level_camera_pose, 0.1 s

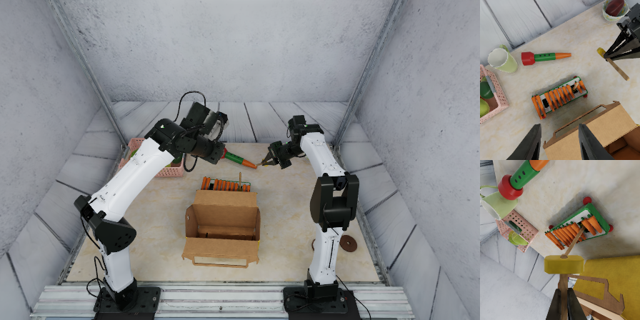R 100 668 578, -67 73 15, 41 53 -74, 7. L -75 537 514, 29 77 57, 85 6 -52, 39. Camera 875, 0 75 66, 100 -1 0
R525667395433573515541553426007 L481634379529577557585506448039

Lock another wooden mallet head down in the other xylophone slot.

R514663395422562509532551420000 L482635379529577557585506448040
